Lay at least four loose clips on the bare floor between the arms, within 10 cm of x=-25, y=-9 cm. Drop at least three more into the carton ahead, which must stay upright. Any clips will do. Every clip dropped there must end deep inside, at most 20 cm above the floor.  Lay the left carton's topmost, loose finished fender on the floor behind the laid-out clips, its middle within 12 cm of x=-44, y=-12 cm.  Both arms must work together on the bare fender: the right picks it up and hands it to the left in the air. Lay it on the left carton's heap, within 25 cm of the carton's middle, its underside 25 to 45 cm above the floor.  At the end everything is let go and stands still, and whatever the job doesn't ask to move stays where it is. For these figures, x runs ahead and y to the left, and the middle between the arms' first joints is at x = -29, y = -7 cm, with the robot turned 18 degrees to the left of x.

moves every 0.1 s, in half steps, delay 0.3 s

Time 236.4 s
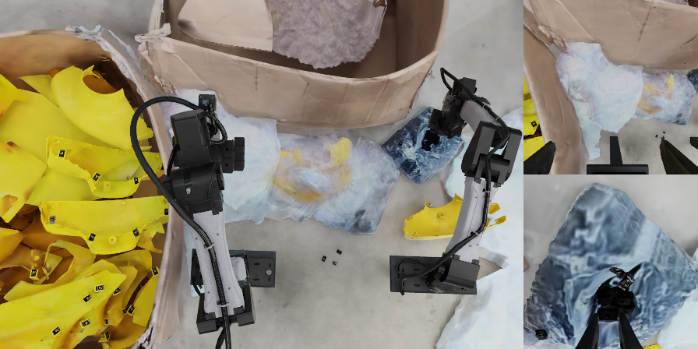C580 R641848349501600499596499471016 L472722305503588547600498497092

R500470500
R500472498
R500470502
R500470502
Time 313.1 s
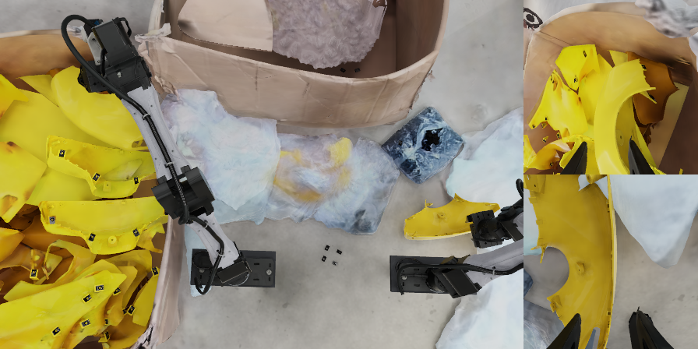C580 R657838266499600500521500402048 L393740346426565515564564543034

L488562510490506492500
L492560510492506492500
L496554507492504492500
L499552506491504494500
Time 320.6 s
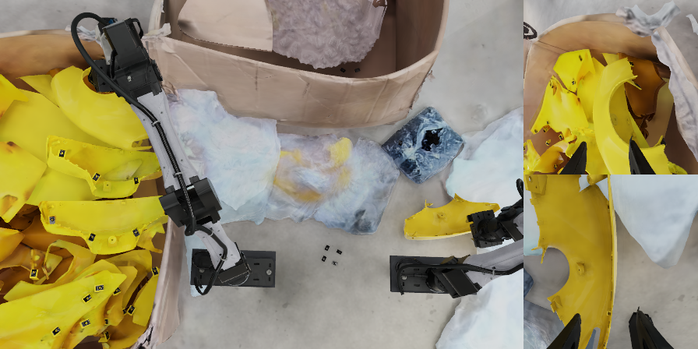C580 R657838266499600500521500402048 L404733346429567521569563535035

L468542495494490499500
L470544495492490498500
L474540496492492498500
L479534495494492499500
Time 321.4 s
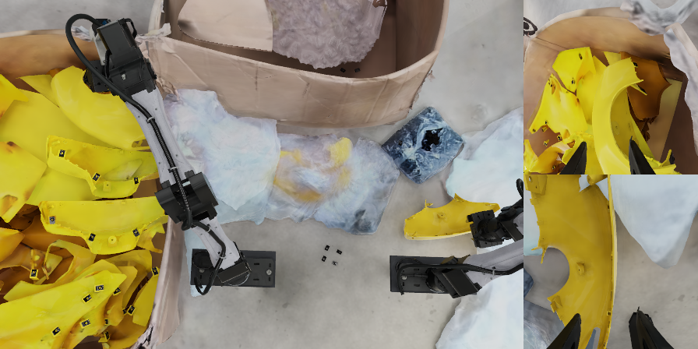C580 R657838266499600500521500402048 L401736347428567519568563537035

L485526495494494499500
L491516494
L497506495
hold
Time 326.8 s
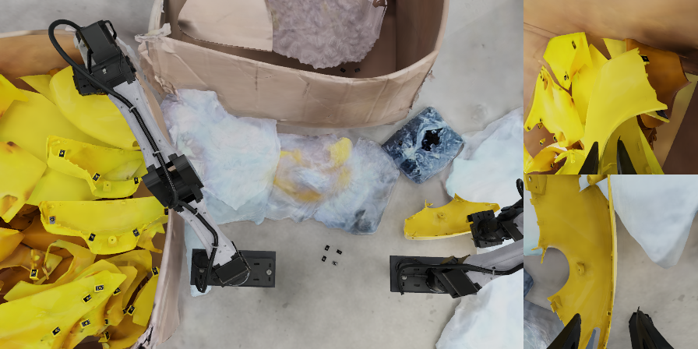C580 R657838266499600500521500402048 L388750347429570507567564537014

L497496503
L493482496506502501490
L488464491506504501490
L491428477507512504490
L493390468510518508490
L506348454510528512490
L512362464507524514488
L529334461506532518488
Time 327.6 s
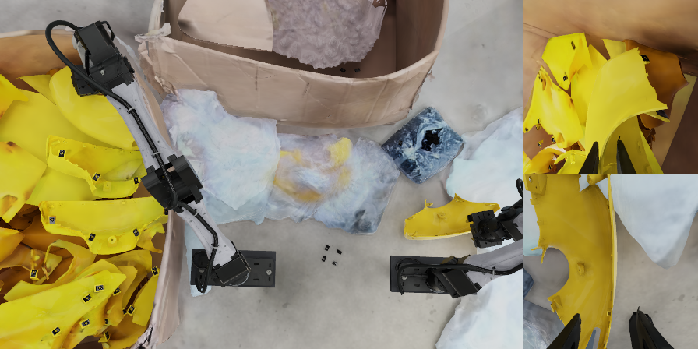C580 R657838266499600500521500402048 L387749346431571510569562537013

L533362473504528517489
L561360465503534515490
L588356454503538515490
L576374464503534515490
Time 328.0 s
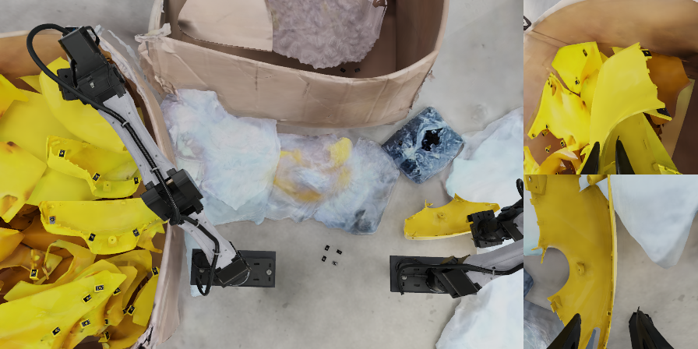C580 R657838266499600500521500402048 L386735342430569520571562535012

L578380464503532515490
L587402468499532512490
L597418468495532511490
L602416467497534512490
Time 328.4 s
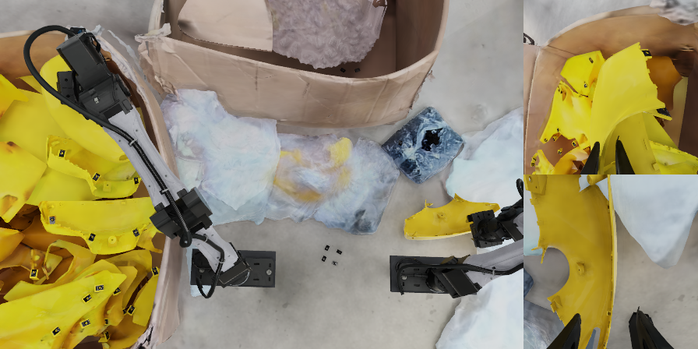C580 R657838266499600500521500402048 L394722336432567529573562529012

L596412464501532513490
L588418464501528513490
L577428468501524513490
L559442474499520512490
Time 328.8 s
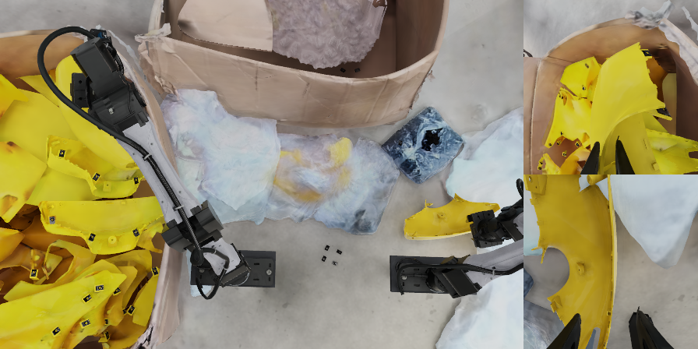C580 R657838266499600500521500402048 L406717334437568536577561518012

L551448474499518512490
L547450474499516512490
L547446472499516512490
L545444473501516513490
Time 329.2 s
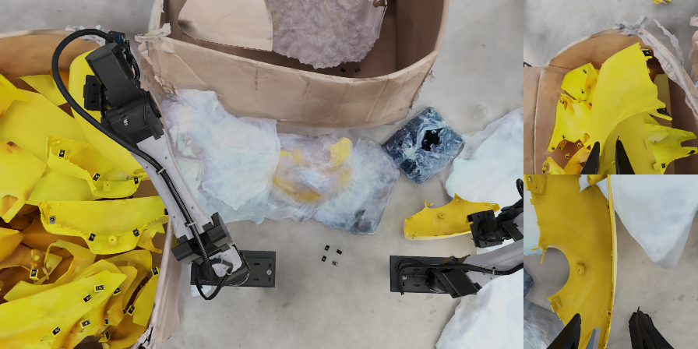C580 R657838266499600500521500402048 L413713332439568540578562513012

L541442472501516513490
L541444472503516513490
L541444474504516511490
L541444474503516513490
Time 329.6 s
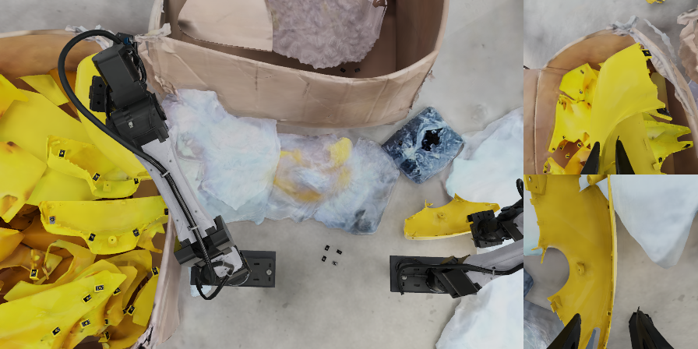C580 R657838266499600500521500402048 L416712331440569541578561510012

L534448477503514513490
L530448478503512513490
L526452477503510513490
L525452479503510513490
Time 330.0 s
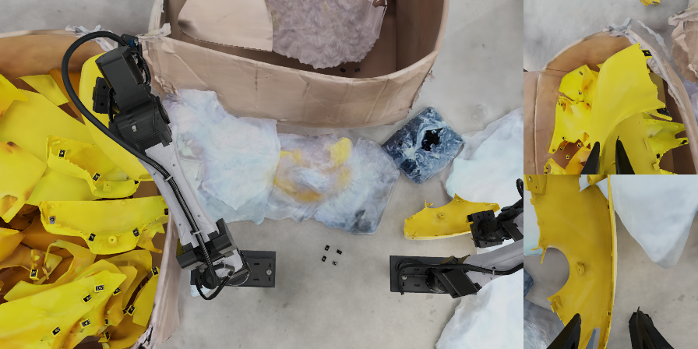C580 R657838266499600500521500402048 L419711330442569543579561508012

L525452479503510513490
L525452479503510513490
L519456478504508511490
L510470482500504508490
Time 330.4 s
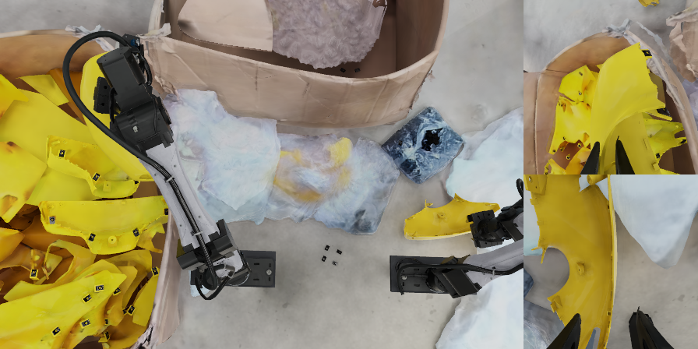C580 R657838266499600500521500402048 L420710330442569543578562507012

L502490490
hold
L497502503
L497502503
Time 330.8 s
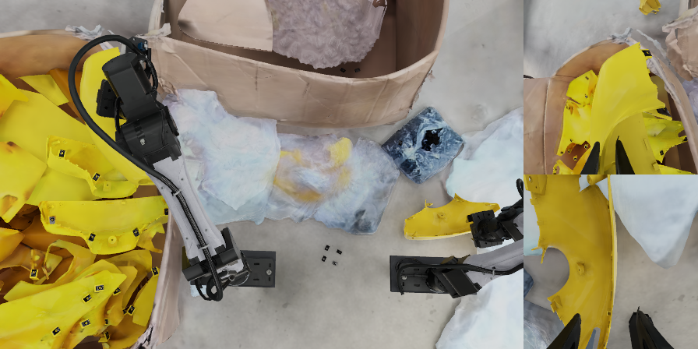C580 R657838266499600500521500402048 L422704327440566547576565505012

L497502503
L497502505
L497502505
L499502506
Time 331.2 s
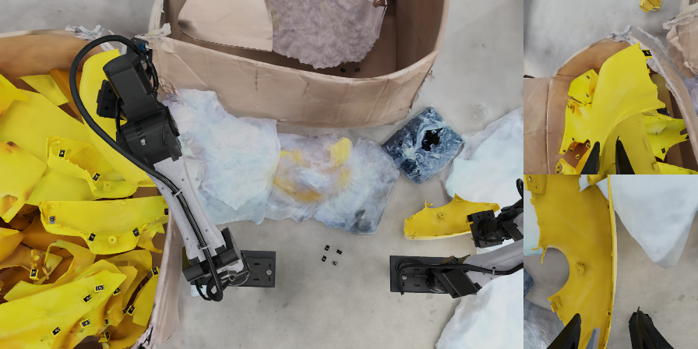C580 R657838266499600500521500402048 L422704327440565546575566505012

L499500504
hold
L500496500
hold
hold
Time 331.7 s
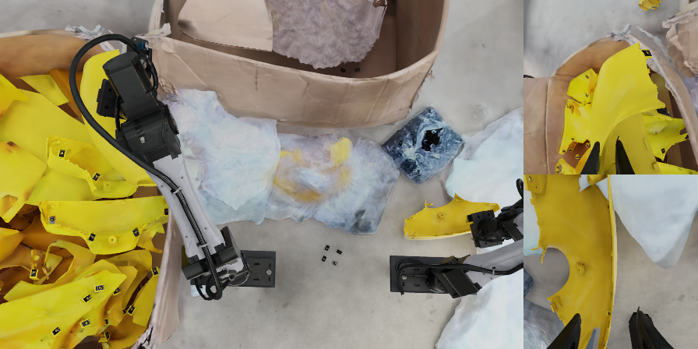C580 R657838266499600500521500402048 L422705327440566546576565505012

hold
L526504495502504498490
L551510491502508498490
L575518484500510498490
L586514474502508498490
L584512472504506499490
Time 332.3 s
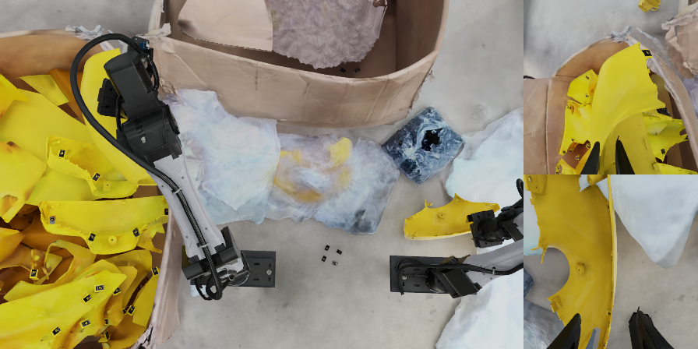C580 R657838266499600500521500402048 L424705328441566547576565504012

L580516471505506497490
L576520472503504497490
L576522474503504497490
L576524474502504498490
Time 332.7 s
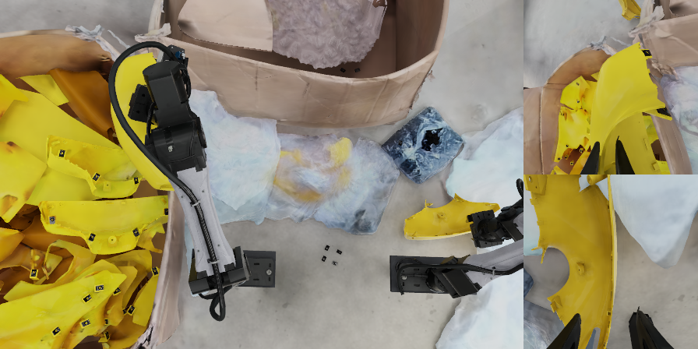C580 R657838266499600500521500402048 L439708326446567551576565497012

L576526470502504498490
L574524470502504498490
L573526469503502497490
L571528469501502496490
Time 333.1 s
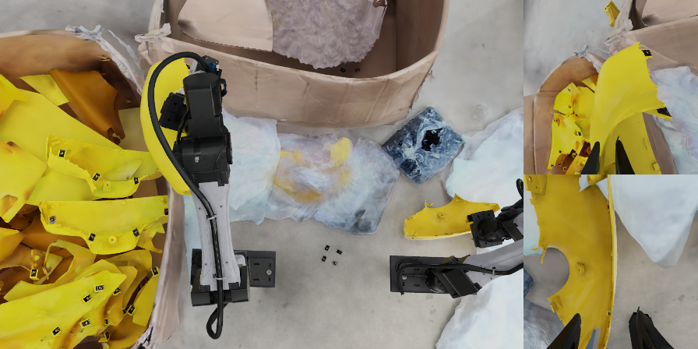C580 R657838266499600500521500402048 L455711324451567556577564491012

L569530468501500496490
L567532466501500496490
L565536465501500496490
L563536465501500496490
